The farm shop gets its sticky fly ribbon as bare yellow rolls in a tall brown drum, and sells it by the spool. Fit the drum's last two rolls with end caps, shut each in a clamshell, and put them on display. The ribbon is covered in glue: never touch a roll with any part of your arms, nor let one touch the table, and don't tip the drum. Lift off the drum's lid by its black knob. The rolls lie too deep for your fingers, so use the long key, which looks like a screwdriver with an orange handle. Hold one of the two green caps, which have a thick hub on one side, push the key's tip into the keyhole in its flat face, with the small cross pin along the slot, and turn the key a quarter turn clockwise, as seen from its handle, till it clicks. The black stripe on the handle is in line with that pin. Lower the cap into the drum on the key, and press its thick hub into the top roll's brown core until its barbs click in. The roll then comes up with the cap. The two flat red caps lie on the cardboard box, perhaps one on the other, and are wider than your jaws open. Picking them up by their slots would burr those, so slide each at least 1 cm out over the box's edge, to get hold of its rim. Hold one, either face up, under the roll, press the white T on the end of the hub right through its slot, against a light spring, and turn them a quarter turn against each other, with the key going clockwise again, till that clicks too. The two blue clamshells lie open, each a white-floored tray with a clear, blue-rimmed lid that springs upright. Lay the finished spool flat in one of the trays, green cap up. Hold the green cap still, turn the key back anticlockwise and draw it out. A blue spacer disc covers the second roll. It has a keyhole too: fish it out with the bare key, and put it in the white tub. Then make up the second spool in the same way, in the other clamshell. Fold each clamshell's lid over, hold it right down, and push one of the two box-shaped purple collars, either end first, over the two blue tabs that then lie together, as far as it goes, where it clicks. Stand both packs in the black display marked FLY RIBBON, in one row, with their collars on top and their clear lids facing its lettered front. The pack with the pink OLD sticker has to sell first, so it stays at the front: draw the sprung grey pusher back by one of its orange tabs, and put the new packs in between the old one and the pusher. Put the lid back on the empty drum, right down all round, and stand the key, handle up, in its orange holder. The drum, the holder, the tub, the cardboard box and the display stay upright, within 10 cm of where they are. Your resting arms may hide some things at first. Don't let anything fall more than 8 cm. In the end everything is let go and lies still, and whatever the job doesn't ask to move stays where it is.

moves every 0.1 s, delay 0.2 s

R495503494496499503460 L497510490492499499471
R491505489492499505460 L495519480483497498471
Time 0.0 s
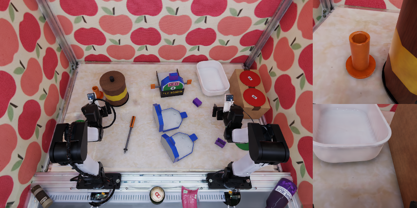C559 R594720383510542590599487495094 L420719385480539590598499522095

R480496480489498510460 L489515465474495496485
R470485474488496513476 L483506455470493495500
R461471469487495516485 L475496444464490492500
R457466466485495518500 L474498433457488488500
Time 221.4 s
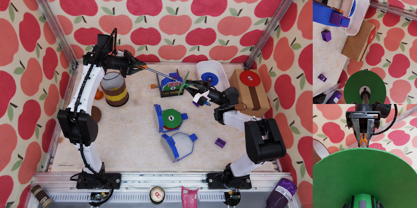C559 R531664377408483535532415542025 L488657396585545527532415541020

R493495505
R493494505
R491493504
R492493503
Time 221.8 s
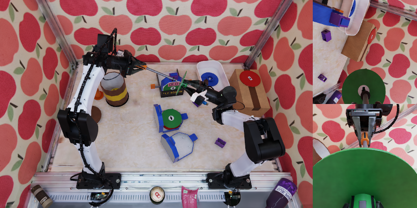C559 R529665378408484536532415543025 L488657396585545527532415541020

R493493502
R494493502
R495493501502499500490
R496493500
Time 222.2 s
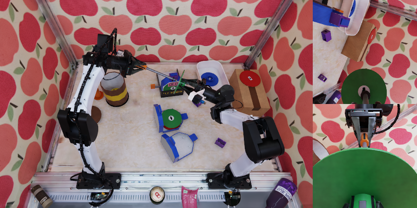C559 R526664379408484536532415543025 L488657396585545527532415541020

R497494500
R498495500
R498494500
R498494499
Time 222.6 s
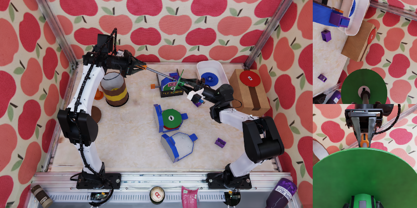C559 R525664379408484536532415543025 L488657396585545527532414541020

R499493499503499501490
R499494499
R499496499
R500496498
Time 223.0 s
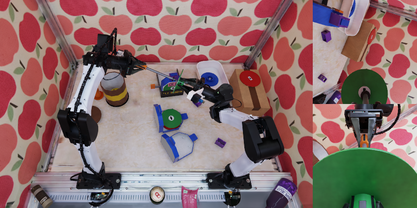C559 R525664379408484536532415543025 L488657396585545527532414541020

R500497498
R500497498
R500498498
hold
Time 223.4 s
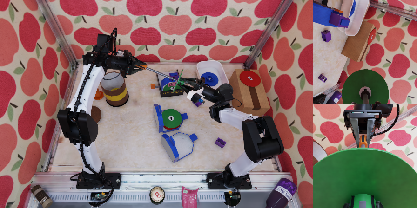C559 R525663379408483536532415541025 L488657396585545527532414541020

hold
hold
hold
R499502500
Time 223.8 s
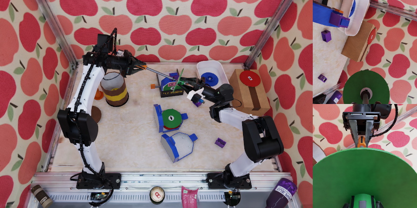C559 R525662379408482535532414541025 L488657396585545527532414541020

R499503500
R498503500
R498503501
R497502501
R496501503
R495499504
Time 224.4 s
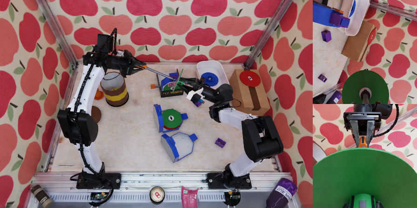C559 R524663379408482535532415541025 L488657396585545527532414541020

R493498505500501500490
R493498506
R492500506
R493500506
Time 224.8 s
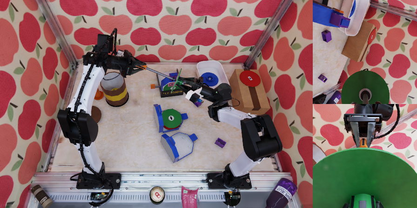C559 R523663379408482534532415541025 L488657396585545527532414541020

R493500505
R493499505
R493499505
R495500504
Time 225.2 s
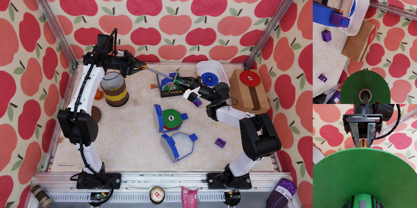C559 R521662380408482534532415542025 L488657396585545527532414541020

R495500503
R496499502
R496499502
R496499502
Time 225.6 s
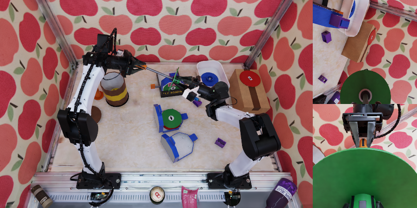C559 R520662381408482535532415542025 L487657396585545528532414540020

R496499501 L501500498
R497499501 L502500498
R498499500 L502500497
R498499499 L503500497
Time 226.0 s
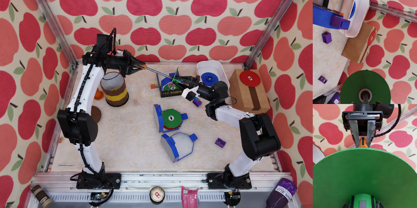C559 R520662381408483535532415542025 L487657396585545528532414540020

R498499499 L503500497
R499498499493498503490 L503500497
R499498500486496506490 L503500497
R499498500471493512490 L503500497
R499497499460491517490 L503500497
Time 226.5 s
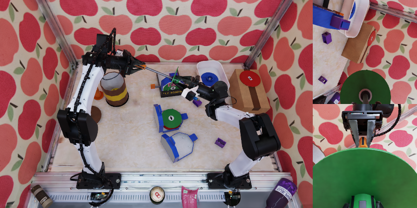C559 R520662381408483536532416544025 L487657397585545528532414541020

R499496499448489522490 L503499496
R499496498440488525490 L504499496
R499497499435487527490 L504499496
R500498499433487528490 L504499496
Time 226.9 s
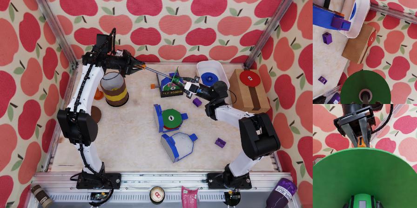C559 R519663381408483536539442572025 L486658397584545529532415541020

R500498500433488528490 L504499496
R500498500433489528490 L504499496
R501498500440490525490 L504499496
R501498500446492523490 L504499496
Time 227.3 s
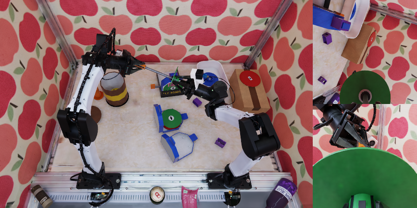C559 R519663381408483535535504594025 L486658397584545529531415542019

R501498499459494517490 L505500495
R501498499471497513490 L505500495500503499490
R501498499482499508490 L503500495499503499490
R501497499491501505490 L501499495499504499490
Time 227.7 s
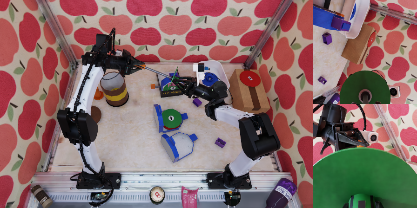C559 R519663381408483535522552583025 L486658397584545529531415542019

R502498499494502504490 L498497497500504499490
R502497500495502503490 L495495499502504499490
R504497500496502503490 L494494501503504499490
R504497500497502502490 L493493503504504499490
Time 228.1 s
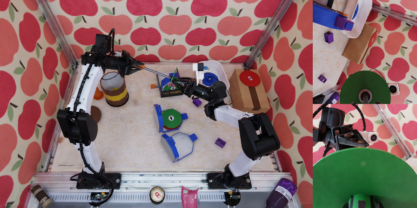C559 R518663381408483535519559578025 L485658397584546528531416545019

R506497500498502502490 L495492503505504499490
R506497500 L496491502507504499490
R505498500 L496491501508503499490
R505497501 L495490502508503500490
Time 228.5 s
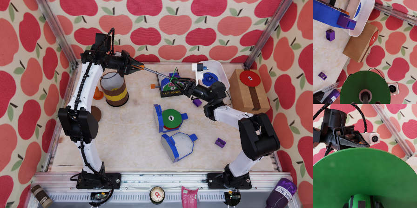C559 R518663381408483536518562576025 L485659397584547526531418548020

R503498501 L495490503508503500490
R503498501 L494490503509502500490
R503499501 L496491502509503500490
R503500501 L497492502508503500490
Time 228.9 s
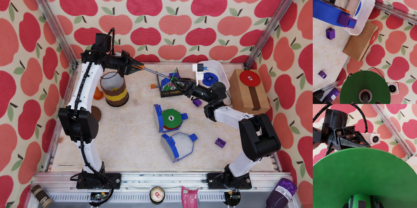C559 R518662380409482536518562576025 L485659396585547525531418548020

R503500502 L497492502508502500490
R502500502 L497493502507502500490
R502501502 L496494503506501500490
R502501502 L497495503505500500490
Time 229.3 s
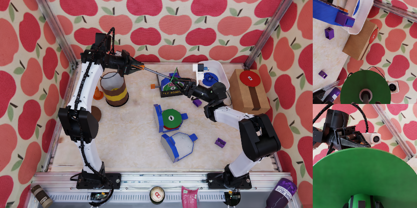C559 R518662380409481536518561577026 L485658396585546525532417546020

R502502503 L497496503504500501490
R502502503 L497496504503499501490
R502502503 L496496504503499501490
R502503503 L496497504503499501490
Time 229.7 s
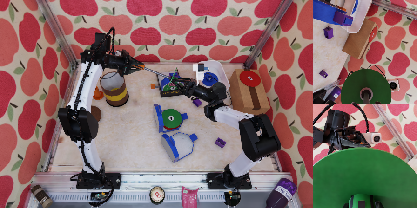C559 R518662380409481536518561578026 L485658396586545524532416543020

R502503503 L496498504
R502503503 L496499504
R502504503 L496499504
R502504503 L498499504502498501490
R502504503 L500499505502497501490
R502504503497501500532 L502499503502497501490
R502503503497501500532 L504500502502498501490
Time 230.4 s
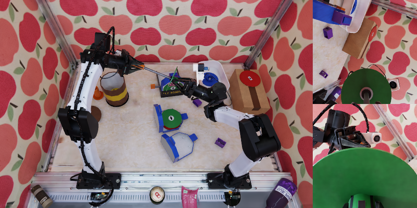C559 R518661380409480536518560578026 L485657396586545524532415542020

R500503501499500499527 L504501501
R491503492504496497500 L503504496493496500490
R494503486507495496500 L502506494490495500490
R499503483508494496500 L502507494489494500490
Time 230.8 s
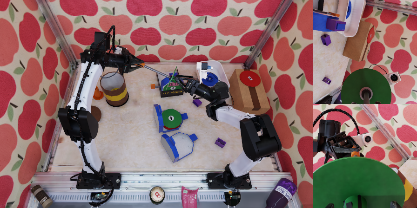C559 R522662383411481542520567572056 L485656398587542526534411531020

R517509482510498493500 L498507494492493503490
R533513483513502491500 L493505493495492506490
R551517493518512484500 L482501491504491513490
R556518500522518478500 L473497489511489519490
